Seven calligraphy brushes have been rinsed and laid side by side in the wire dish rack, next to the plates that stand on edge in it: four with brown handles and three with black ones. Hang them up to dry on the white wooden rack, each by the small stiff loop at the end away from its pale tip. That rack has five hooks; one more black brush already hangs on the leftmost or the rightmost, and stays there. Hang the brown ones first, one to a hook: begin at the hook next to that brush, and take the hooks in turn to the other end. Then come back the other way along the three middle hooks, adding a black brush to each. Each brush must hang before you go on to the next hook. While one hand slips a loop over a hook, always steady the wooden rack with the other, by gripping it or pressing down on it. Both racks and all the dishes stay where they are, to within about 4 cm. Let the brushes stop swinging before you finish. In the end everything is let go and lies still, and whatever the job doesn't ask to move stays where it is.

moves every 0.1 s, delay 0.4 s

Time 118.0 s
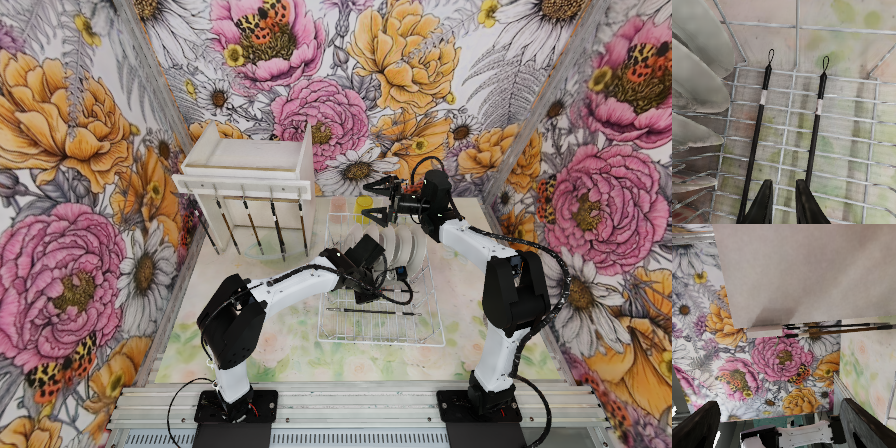C549 R517640392401503516502600493087 L531689346550586514509512401017

R503484494504499501500 L501519482492505512500
R501493498 L498517483493504511500
L496516484494503511500
R499502503 L495516486495502510500
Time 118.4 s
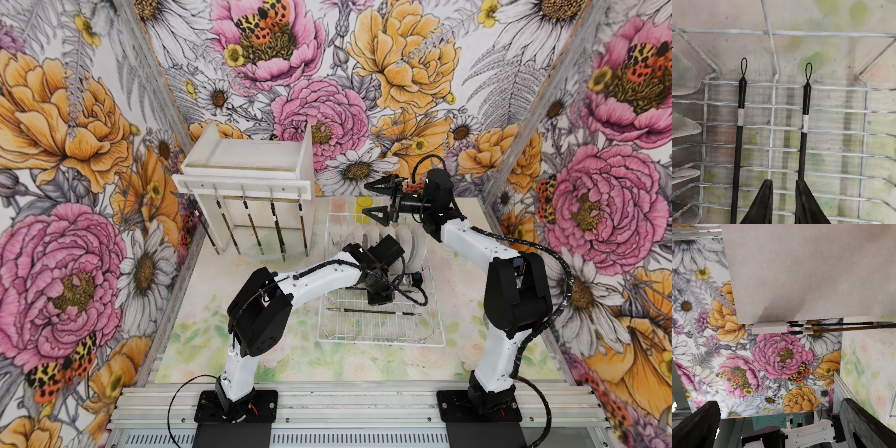C549 R518637390401502515502600496087 L538693344542590506500506400017

R499502503 L495516487495502510500
R499502503 L493516487496502510500
R499503503 L493516488496501511500
R499503503 L493516489497501511500
